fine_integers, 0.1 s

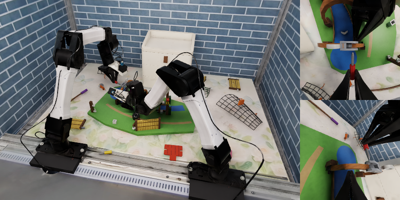R 340 140 73, 71 62 -33, 60 -28 75, 0. L 389 207 124, -12 -24 -96, -88 47 -1, 11. Camera -467 -153 704, 77 15 -62, 20 -98 0
33970,14050,7337,16873,18087,17411,0,38898,20699,12420,14981,-24910,2089,1113

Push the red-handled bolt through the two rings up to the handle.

34431,14392,6905,17138,18152,17344,0,38908,20698,12429,14982,-24913,2093,0
